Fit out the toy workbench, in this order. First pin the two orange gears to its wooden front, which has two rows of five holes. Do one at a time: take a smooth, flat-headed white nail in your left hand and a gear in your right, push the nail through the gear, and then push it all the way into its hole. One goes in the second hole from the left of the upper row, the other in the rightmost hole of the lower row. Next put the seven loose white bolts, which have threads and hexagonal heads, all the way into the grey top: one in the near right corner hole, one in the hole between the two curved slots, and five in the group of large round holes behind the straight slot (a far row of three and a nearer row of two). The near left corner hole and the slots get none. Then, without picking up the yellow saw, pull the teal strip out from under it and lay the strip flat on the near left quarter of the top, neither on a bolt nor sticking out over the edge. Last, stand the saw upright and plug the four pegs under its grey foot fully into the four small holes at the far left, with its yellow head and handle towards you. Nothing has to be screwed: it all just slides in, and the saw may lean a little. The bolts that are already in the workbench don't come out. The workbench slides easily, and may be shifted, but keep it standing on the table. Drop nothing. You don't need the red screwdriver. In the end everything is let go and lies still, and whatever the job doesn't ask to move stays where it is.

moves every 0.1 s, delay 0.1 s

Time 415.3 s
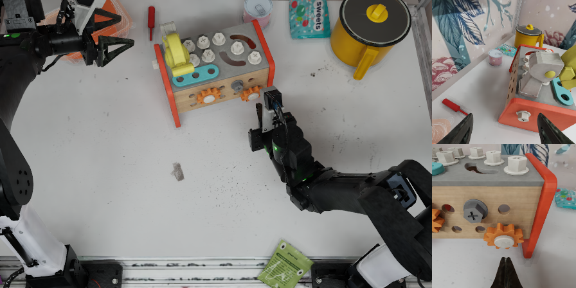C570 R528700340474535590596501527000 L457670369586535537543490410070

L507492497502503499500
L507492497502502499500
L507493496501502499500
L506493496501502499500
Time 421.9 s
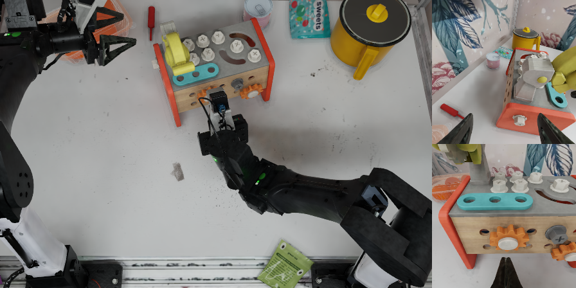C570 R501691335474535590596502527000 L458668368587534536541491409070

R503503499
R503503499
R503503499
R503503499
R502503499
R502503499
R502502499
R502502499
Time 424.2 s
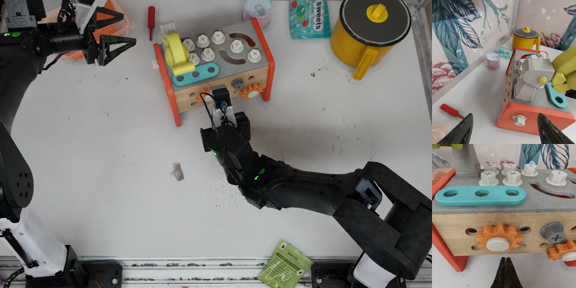C570 R503695339478537590597500524000 L458668368587534536541491409070

R489493510502497502500
R490494507501497501500
R491495504501497500500
R491493504502497501500
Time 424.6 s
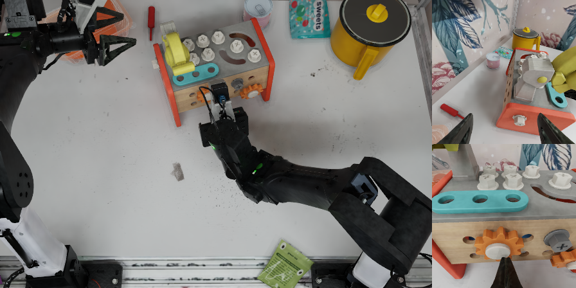C570 R502695341477537590597501524000 L458668368587534536541491409070

R492493504502498501500
R492493504502498501500
R492493504502498501500
R492493504502498501500
R492493504502498501500
R493494504
R494494503
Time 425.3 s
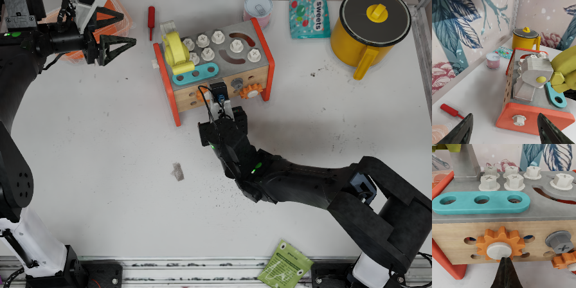C570 R501694341477537590597501525000 L458668368587534536541491409070

R495494502
R496494502
R496494502
R496494502
R496494502
R497495502
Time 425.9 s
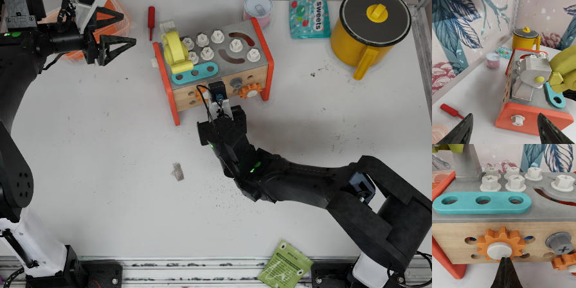C570 R501694342476536590597500525000 L458668368587534536541491409070

R498496501
R499497501
R500498501
R500498501
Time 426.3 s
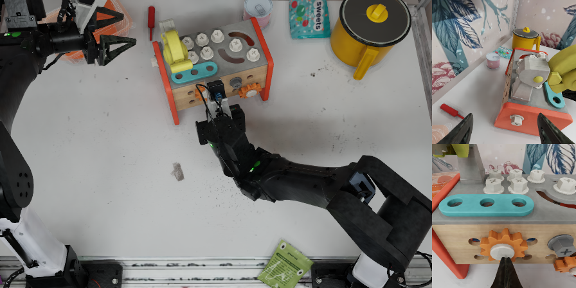C570 R500693342475536590596501526000 L458668368587534536541491409070

hold
hold
hold
hold
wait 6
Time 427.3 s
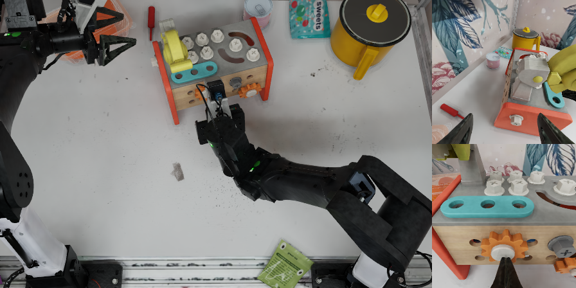C570 R500693342475535590596502526000 L458668368587534536541491409070

R503498493
R505495485
R509492475
R515488466
R518484461
R522485462
R525490465497502497540
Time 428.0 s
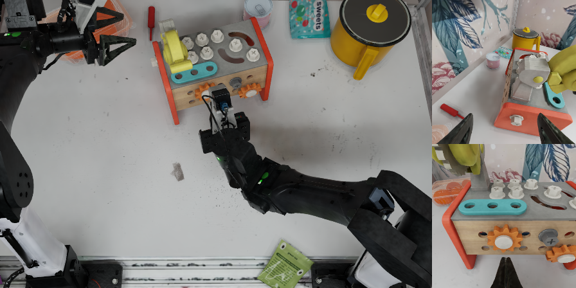C570 R502685333472531591596503528000 L458668368587534536541491409070

R526496466496502496540
R523501469495502495540
R522506472495502495531
R517511480495502495523
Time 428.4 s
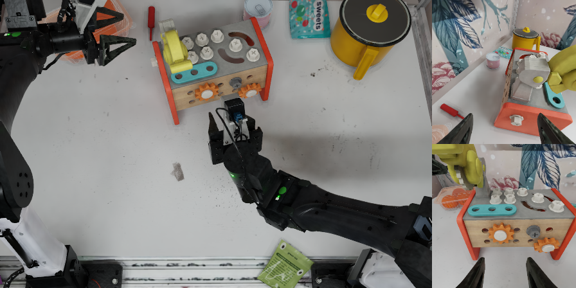C570 R506679326472530591596505528061 L458668368587534536541491409070

R514515485495502494508
R511517489495501494500
R510516490496501495500
R509514490496501496500
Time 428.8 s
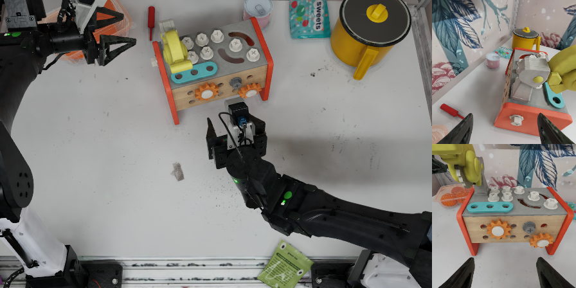C570 R508679325473531591596503527069 L458668368587534536541491409070

R509513490496501496500
R509513490496501496500
R509512490496501496500
R508512491497501497500
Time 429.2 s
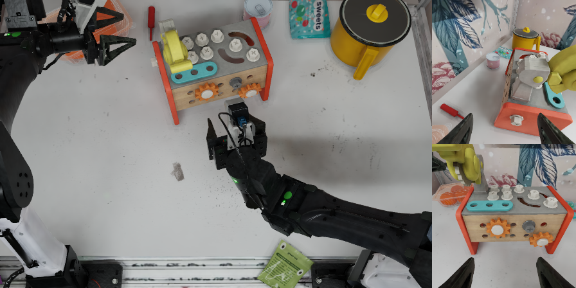C570 R508680324474532591596503527069 L458668368587534536541491409070

R508511491497501497500
R508511491497501497500
R508511491497501497500
R508511491497501497500
R508511491497501497500
R508511491497501497500
R507510492497501497500
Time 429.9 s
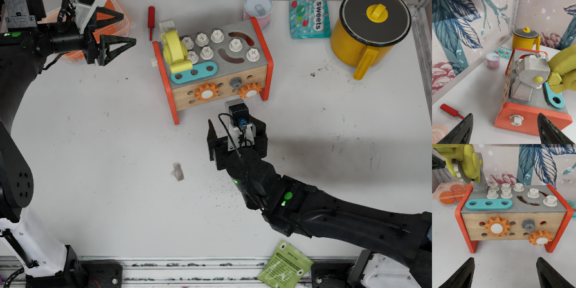C570 R509681323474533591596502527069 L458668368587534536541491409070

R505506495
R503503497
R502502498
R501501499
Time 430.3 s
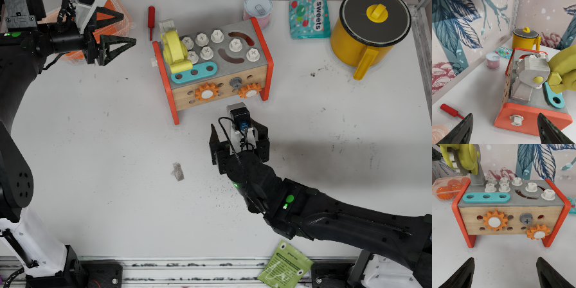C570 R510682322475535590597501526069 L458668368587534536541491409070

hold
hold
hold
R515512506500499500460
R529523513499498500460
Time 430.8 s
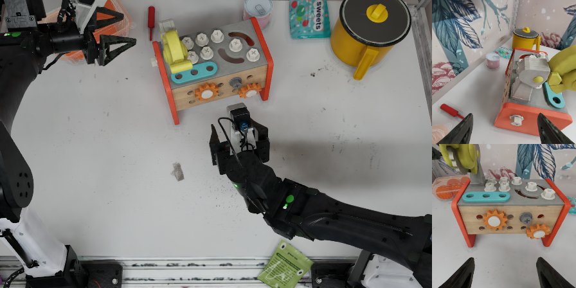C570 R510683322475536590597501526051 L458668368587534536541491409070

R544537524500498500460
R548539534502498501470
R527529540504496502479
R506519543505493503500
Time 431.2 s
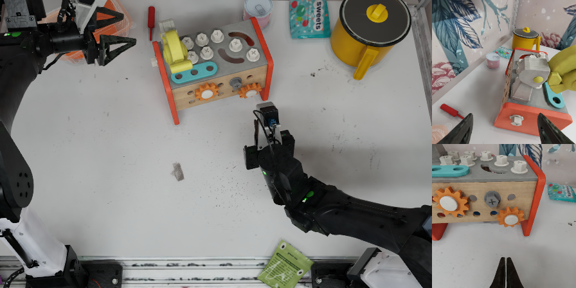C570 R530700330483541589598499519000 L458668368587534536541491409070

R487502539507492504500
R479490536508492505500
R481483526508494504500
R488486516506495503500
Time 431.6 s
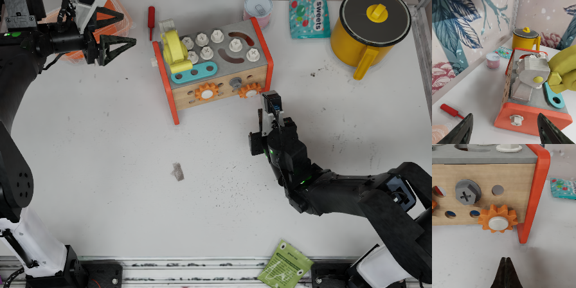C570 R528702340478539590597502524000 L458668368587534536541491409070

R493493508504496501500
R496497507503497500500
R497497506502498500500
R497498506
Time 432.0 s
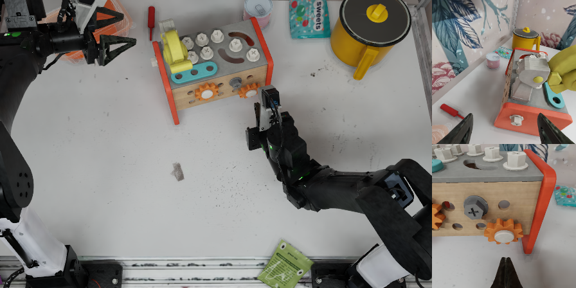C570 R527701340476537590597502525000 L458668368587534536541491409070

R497498506
R498499506
R498498506
R498498506
R498498506
R498498506
R497498506
R497499506
R497499504
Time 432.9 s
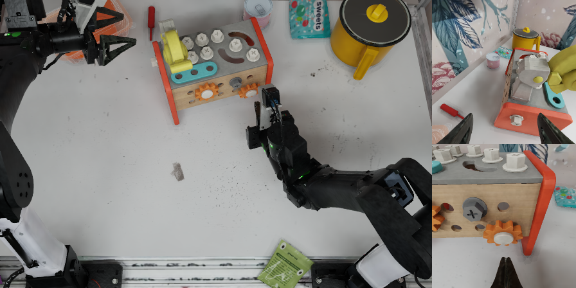C570 R527701341476537590597502525000 L458668368587534536541491409070

R498499503
R499498503
R499498503
R499498503
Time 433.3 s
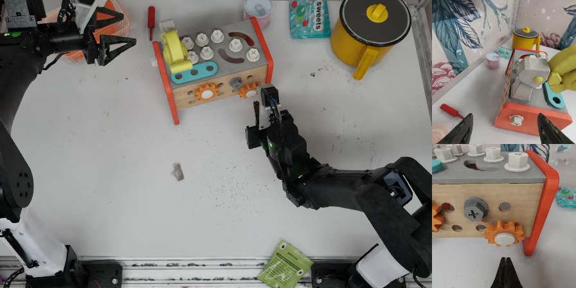C570 R526701341475536590597502526000 L458668368587534536541491409070

R498498502
R498498502
R499498502
R498499502
R499499502
R499499502
R498499506
R497500509
R496500512
R496501513
R496501512
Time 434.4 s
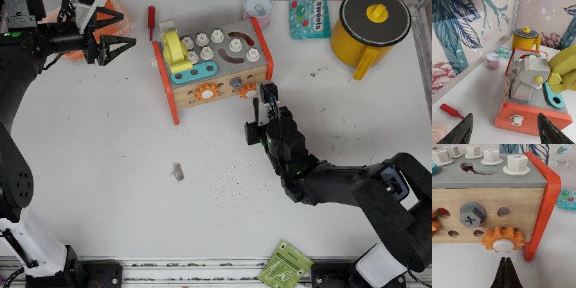C570 R526701344476536590597502526000 L458668368587534536541491409070

R496501512
R496502509
R496501508
R498502504
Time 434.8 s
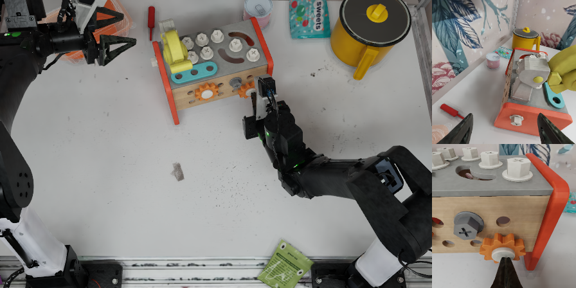C570 R525701347475536590597502526000 L458668368587534536541491409070

R498501503
R498501502
R498501502
R498501502
R498501502
R498501502
R499501501
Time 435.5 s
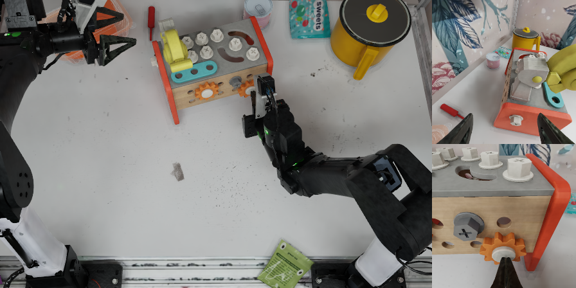C570 R525701348476536590597502525000 L458668368587534536541491409070

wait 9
R501499495
R502498490
R505495481
R509492472
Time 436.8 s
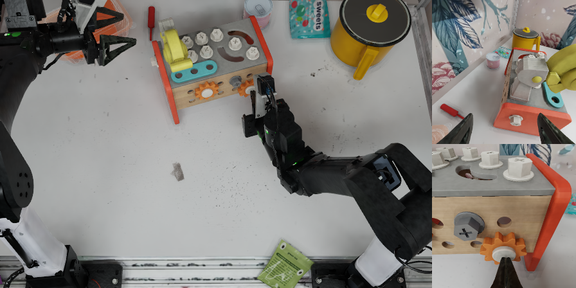C570 R525702347475536590597501526000 L458668368587534536541491409070

R513484464
R514478460
R518478461501502500540
R521482462500503500540
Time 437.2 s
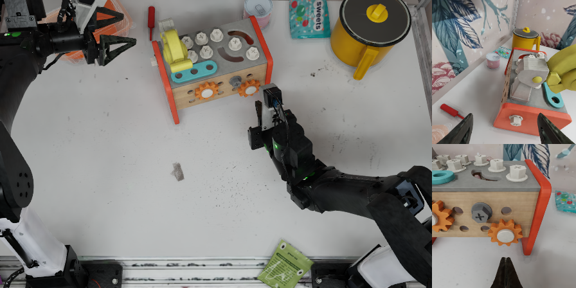C570 R527695337472533590596502529013 L458668368587534536541491409070

R520490467498503499540
R518496471497503498531
R514502480496503498524
R511508486496503498509
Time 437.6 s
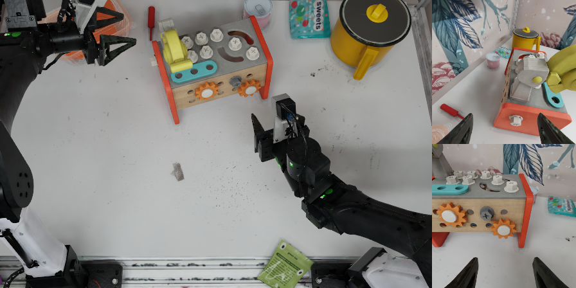C570 R531688330472532591596502529069 L458668368587534536541491409070

R509511490496504498500
R508511491497503499500
R507508492497503500500
R507507493498503500500
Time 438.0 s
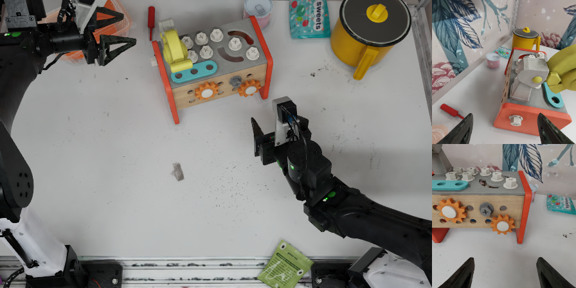C570 R531690329473534590596501529069 L458668368587534536541491409070

R506505494498503500500
R506505494498503500500
R506505494498503500500
R506504494499503500500
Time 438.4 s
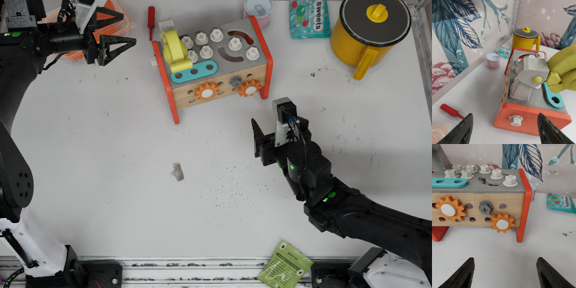C570 R531690329473535590596501529069 L458668368587534536541491409070

R506503494499503501500
R506503494499503501500
R506503494
R506503494
R506503494
R505503495
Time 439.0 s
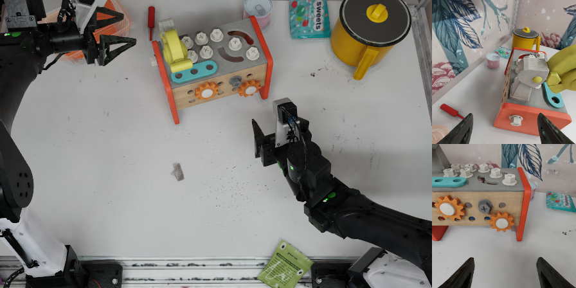C570 R532691328474535590596501528069 L458668368587534536541491409070

R503501497
R502501499
hold
hold
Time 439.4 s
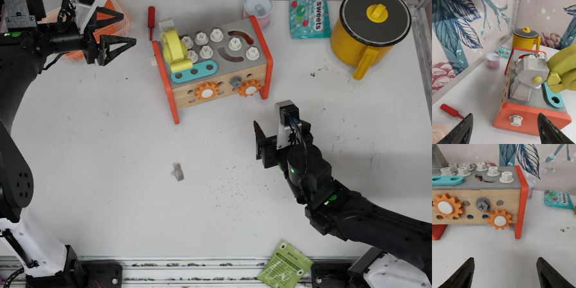C570 R533691327475535590596502526069 L458668368587534536541491409070

hold
hold
hold
hold
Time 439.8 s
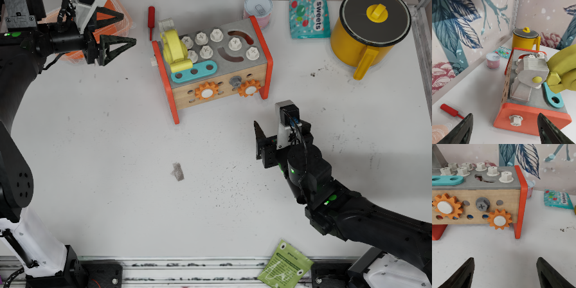C570 R533691327475535590596502526069 L458668368587534536541491409070

hold
hold
hold
hold
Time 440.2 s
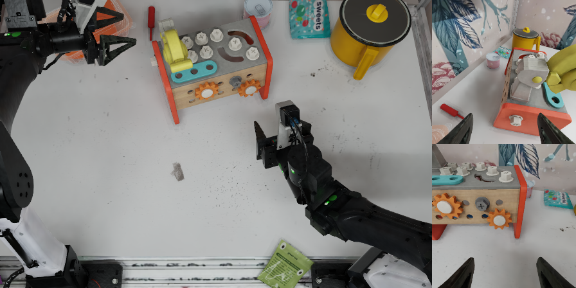C570 R533691327475535590597502526069 L458668368587534536541491409070

hold
hold
hold
hold
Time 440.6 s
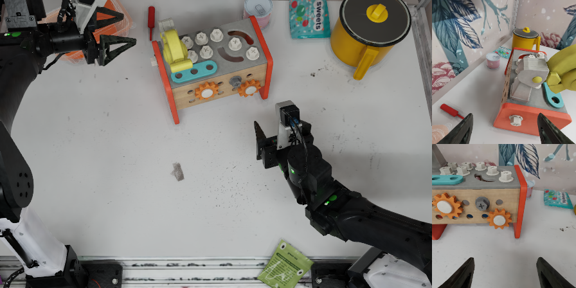C570 R533691327475535590597502526069 L458668368587534536541491409070

done
